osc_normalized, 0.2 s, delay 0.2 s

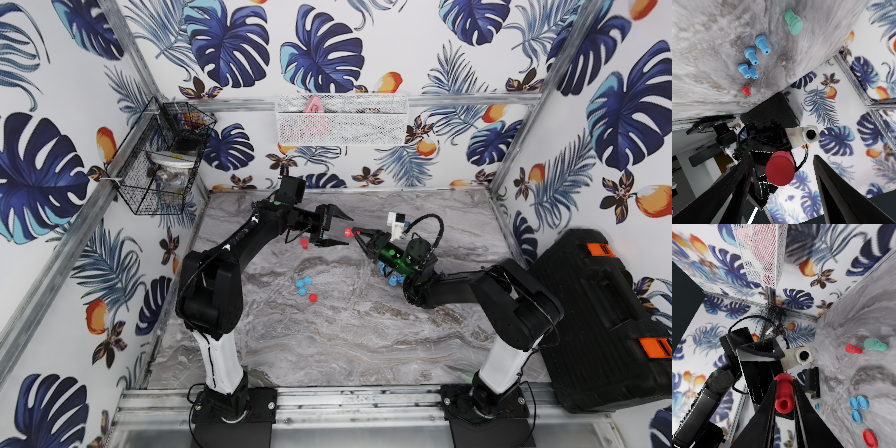R 375 -7 222, 62 78 9, 24 -8 -97, 17. L 380 21 224, 3 -90 -43, 84 -21 50, 66. Camera -130 45 881, 63 0 -77, -1 -100 -2

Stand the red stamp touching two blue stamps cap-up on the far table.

[-0.001, 0.000, 0.002, 0.000, 0.000, 0.000, 0.76, 0.004, -0.002, -0.020, 0.008, -0.001, -0.002, 0.11]
